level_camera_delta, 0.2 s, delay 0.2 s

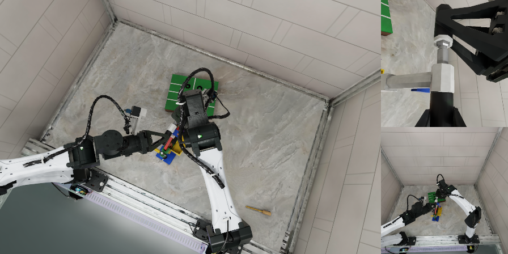R -24 740 248, -27 81 52, -68 -54 50, 21. L -87 739 164, 89 35 30, 43 -87 -25, 21. Camera 1012, 0 97 26, 100 0 0

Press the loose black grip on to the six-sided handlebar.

R490499492499492503479 L499497509501496499479
